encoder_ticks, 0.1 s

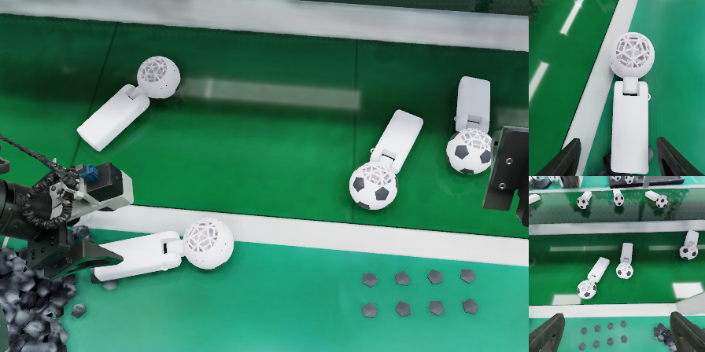R joints -19 53 64 -47 -16 -10, 278 -225 300, 83 0 -56, -1 -100 -2, 94. L joints 32 99 59 -63 41 111, 268 211 73, 21 -64 -73, -96 -28 -3, 68. Camera -20 -5 709, 52 5 -85, 10 -100 0
1828,2647,2780,1510,1862,1932,94,2413,3176,2724,1336,2519,3312,68

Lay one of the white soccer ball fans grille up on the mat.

1828,2647,2780,1510,1862,1932,94,2409,3186,2720,1313,2531,3318,68
